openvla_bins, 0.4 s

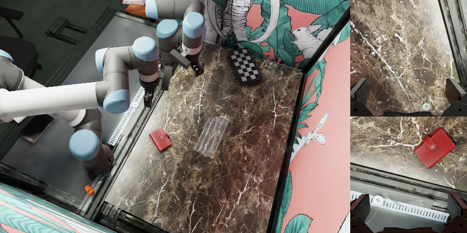R -97 -83 994, -2 45 89, -14 88 -45, 85. L 63 -216 1093, -1 38 93, -72 -64 25, 85. Camera 1135, 0 -46 -89

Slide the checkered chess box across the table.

128 128 128 128 128 128 255 132 127 131 128 127 129 255
